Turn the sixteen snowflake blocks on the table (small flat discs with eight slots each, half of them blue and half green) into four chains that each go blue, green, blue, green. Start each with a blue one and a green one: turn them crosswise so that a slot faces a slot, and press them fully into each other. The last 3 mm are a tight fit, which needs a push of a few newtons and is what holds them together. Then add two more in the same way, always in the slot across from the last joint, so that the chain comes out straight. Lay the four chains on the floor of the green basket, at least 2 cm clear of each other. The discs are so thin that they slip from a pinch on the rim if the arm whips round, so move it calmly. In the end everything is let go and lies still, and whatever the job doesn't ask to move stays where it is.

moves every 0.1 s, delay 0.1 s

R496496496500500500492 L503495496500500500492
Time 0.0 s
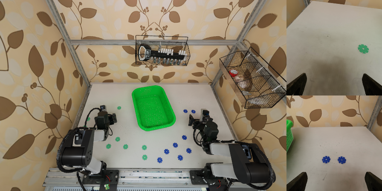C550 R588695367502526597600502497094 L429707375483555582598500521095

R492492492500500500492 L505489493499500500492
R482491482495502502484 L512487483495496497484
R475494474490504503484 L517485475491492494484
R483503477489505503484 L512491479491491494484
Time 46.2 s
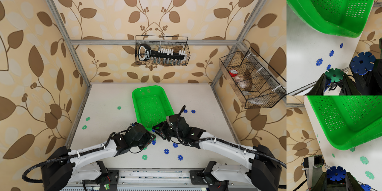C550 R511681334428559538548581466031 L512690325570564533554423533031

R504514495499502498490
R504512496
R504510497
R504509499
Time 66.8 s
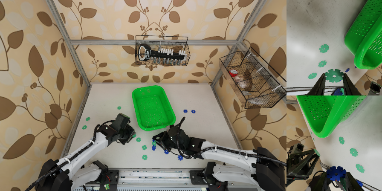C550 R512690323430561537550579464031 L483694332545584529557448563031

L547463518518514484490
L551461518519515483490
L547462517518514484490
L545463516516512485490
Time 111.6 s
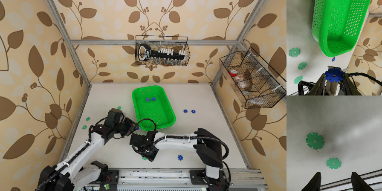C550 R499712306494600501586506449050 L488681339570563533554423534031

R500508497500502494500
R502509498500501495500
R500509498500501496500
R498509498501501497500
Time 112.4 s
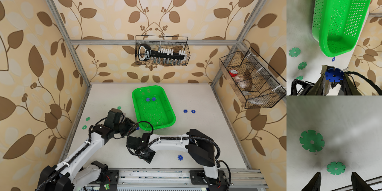C550 R497717305497600499586502448050 L488681339570564533554423534031

R500502501501501497500
R501502500501501497500
R502502500501500497500
R504501500501500497500
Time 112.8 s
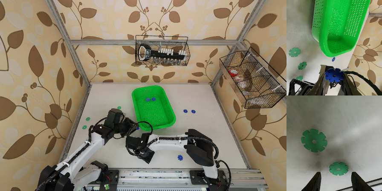C550 R496718305498600500585502448050 L488681339570564533554423534031

R503500501
R502500502
R502500501
hold
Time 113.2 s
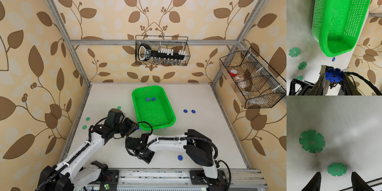C550 R497718305499600500585501448050 L488681339570564533554423534031

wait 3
R500501500
R500503500
R500504500
R500505500
R500506500
R500507500
R500507500
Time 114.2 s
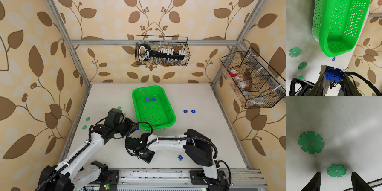C550 R497718305500600500585500448050 L488682339570564533554423534031

R501508500
R502507499
R502507499
R502506499
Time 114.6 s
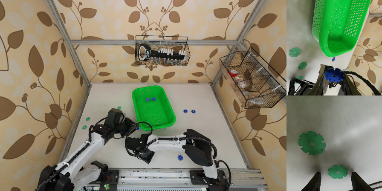C550 R496719305500600501585501448050 L488682339570564533554423534031

R502505499
R502505499
R503505499
R502504499
R502504499
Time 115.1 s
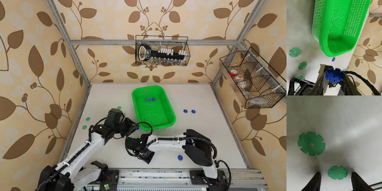C550 R496719305499600501585501448050 L488682339570564533554423534031

R502504499
R503504499
R503504499
R503504499
R503504499
R503504499
R503504499
R503504499
R503504499
R503504499
R503504499
R503504499500500499492
R503504499500500499492
R502504500500500499484
R501504500500500500484
R501504501500500500484
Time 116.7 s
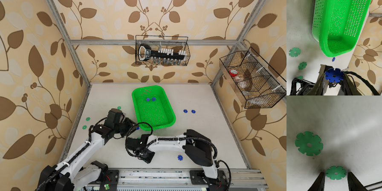C550 R497719305500600501585500448032 L488682339570564533554423534031

R501504500500500500488
R501504500500500500492
R501504500500500500492
R501504500500500500492
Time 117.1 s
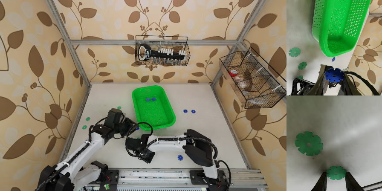C550 R497719305500600501585501448031 L488682339570564533554423534031

R501504500
R501500501
R501497500
R501494500
R500491501
R501483502501500503490
R502474503503500506490
R505466505507500513490
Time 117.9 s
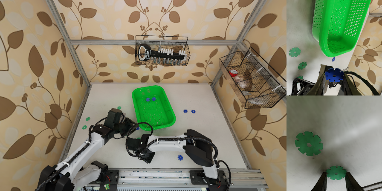C550 R498719305499600501585501448031 L488682339570564533554423534031

R505458508510500520490
R503453513513501527490
R498452517514501530490
R497456520515500531490 L505499501
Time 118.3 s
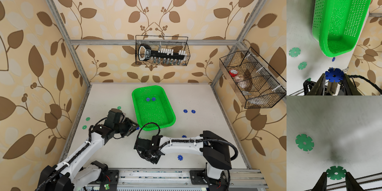C550 R504712304487599508584515448031 L488682339570564533554423534031

R497459523515500531490 L511498501
R498460525516500531490 L520496503
R496458525517500531490 L528493505
R494456526517499532490 L536489508
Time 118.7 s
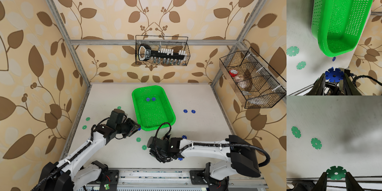C550 R510706308465592519577540450031 L491683338569565531555424535031

R493455526517499531490 L540487509503497498490
R490459523514499526490 L531488509503496498490
R487460522514498525490 L527491508503496498490
R487461521513497525490 L523493507502496498490
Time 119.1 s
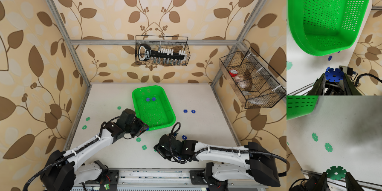C550 R514701313448580530566560454031 L503682338570565530556425534031

R490462520512497524490 L523495506502496498490
R487462515511496521490 L517494504502497498490
R482461515509495517490 L512495503503497498490
R482464515508496514490 L509495503503498498490
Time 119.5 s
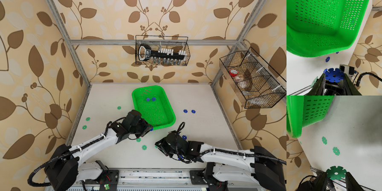C550 R516699317439571535557570458031 L509683338569565531556425535031

R484466517507496512490 L510497501502499498490
R484467516507496512490 L508501500
R484468514506496511490 L506501499
R483466513506496511490 L504501497
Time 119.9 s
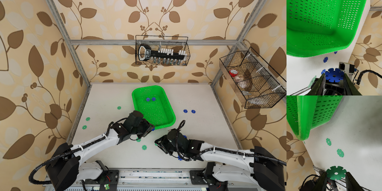C550 R516698320436569535555573459031 L511683338570564532555424534031

R483465513506497510490 L502503496
R483463514507497510490 L500505494
R483463514507497510490 L499507493
R485466512506497509490 L498505494
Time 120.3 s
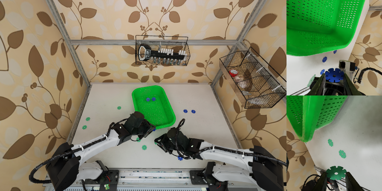C550 R515696322435568535555573459031 L512684337570564532554423534031

R486468510506497509490 L499501496
R486469508506497509490 L499499498
R486470507506497509490 L499499498
R487470508506497509490 L499499498
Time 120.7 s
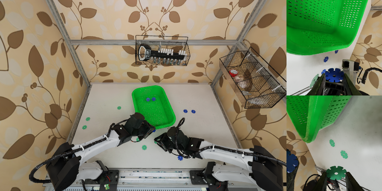C550 R515696323435567535554574459031 L512685336570564532555424534031

R486470508506497509490 L499499498
R488472507506498508490 L499499498
R490478505505498507490 L499499499
R495486503503499504490
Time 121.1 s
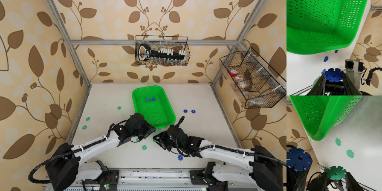C550 R512691324431563536552577463031 L512684336570564532554423534031

R498493501
R500497501
hold
hold
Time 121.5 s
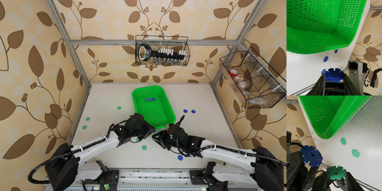C550 R511688325429560537550579465031 L512684336570563533554423534031

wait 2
L501502497
L501503495
L501502495
L501500497
L501499499
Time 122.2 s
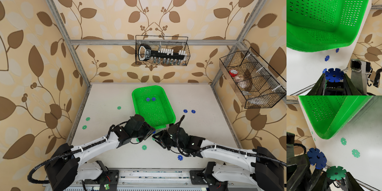C550 R511688325429560537550579465031 L512685334570564532555423534031

L501500498
hold
hold
hold
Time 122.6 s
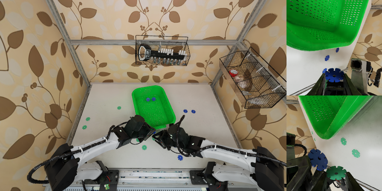C550 R511688325429560537550580465031 L512686334570564532554423534031

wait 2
L500501498499499499490
L500502496
L500503495
L500502496
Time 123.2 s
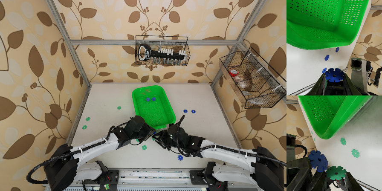C550 R511688325429561537550579465031 L512686333570563533554423535031

L500501498
hold
L500500498
L501500498
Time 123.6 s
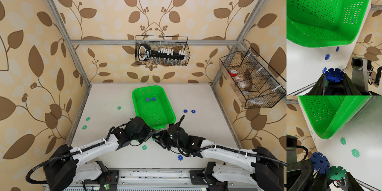C550 R511688324429561537550579465031 L512686332570563533553423535031

L501500498
L501501498
L501501498
L501501497
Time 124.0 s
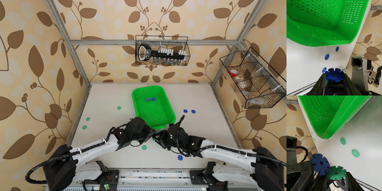C550 R511688324429561537550579465031 L512686332570563533553423535031

L501501497
L501501497
L501501497
L501501497
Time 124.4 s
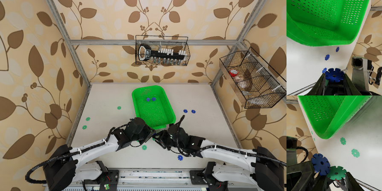C550 R511688324429561536550579465031 L512686332569563534553423535031

L501500497
L501500498
L501500498
L501500498
L501500498
L501500498
L501500498
L501500498
hold
L501500498
hold
L500502497
L500504495
L500505493498501500490
L500506492
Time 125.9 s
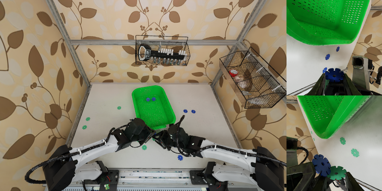C550 R511689324429561536550579464031 L512687331570563534553423535031

L500506493
R499499502 L500507491
R500499502 L500507492
R500498503 L500506493497501501490
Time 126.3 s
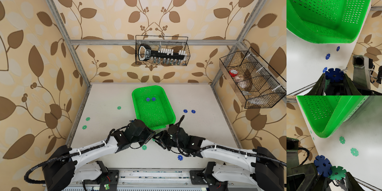C550 R511689324429561535550579464031 L512687330570563535552422535031

R500498503 L500505494497501501490
R500498503 L500505494497501501490
R500498503 L500505494497502501490
R500498503 L500505494498502501490
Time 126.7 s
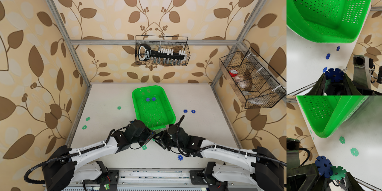C550 R511689324429561535550579464031 L512687330570563535552422536031

R500499503 L500505494498502501490
R500498503 L500505494498502501490
R500498503 L500505495498502501490
R500498502 L500505495498502501490
R500498502 L500505495498502501490
R500498503 L500505495498502501490
R500498503 L500504495
R499498503 L499504496
R499498503 L499504496
R499498503 L500504496
R499498503 L500504496
R499498503 L499504496
R499498503 L500504496
R499498503 L499504496
R499498503 L499504496
R499498503 L499503496
R500497503 L500503496
R500497503 L500503497
R500497503 L500503497
R500497503 L500503497
R500497503 L500503497
R500497503 L500503497
R500497503 L500500500
R500497503 L500497504500501501490
R500497503 L500495506
R500497503 L500494508
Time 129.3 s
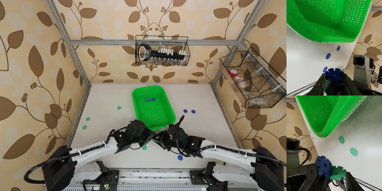C550 R511689323430562535551578464031 L512688329570563534552422536031

R500498503 L500494508
R500499502 L501495507
R500499501500500501514 L501496506
R500500500500500500513 L501496505
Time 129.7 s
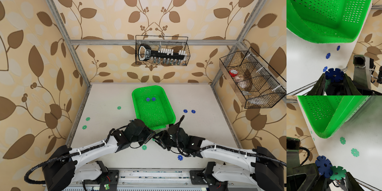C550 R511689324430561536550579465034 L512687330570563533553423536031

R500500499500500501509 L500496506
R498498499 L501498504
R498498498 L501498503
R497498498 L501498504
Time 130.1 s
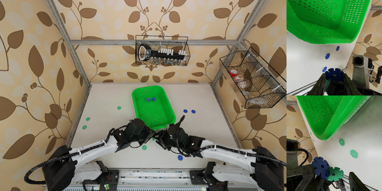C550 R512689325431562537551578464042 L512687330570563533552423536031

R497498498 L501498504
R497498498 L501498503
R500496496 L501498503
R502495493 L501498503
R507491489500498502508 L501498503
R512488484499498502508 L501498503
R509484477500493501505 L500498504
R504482471502488500500 L499500505501499502490
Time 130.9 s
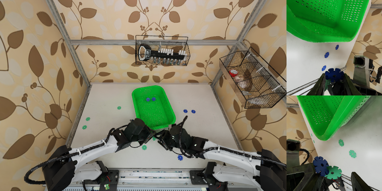C550 R515687324432561540550579465049 L513685330572561532551422535031

R496486470504481497500 L495505507501497504490
R489488471506474496500 L494506508502496504490
R484490472506470495500 L488504510503495504490
R480492470506466494500 L486497511505495500490
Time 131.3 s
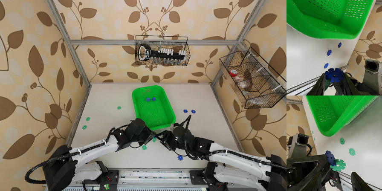C550 R517682322431559541554580475049 L512688328570566527555425537031

R478502466504463492500 L477490511507496497490
R483518462502461487500 L468484515509495495490
R487527461499462485500 L460481517510494495490
R489527461498464486500 L458482516510494495490
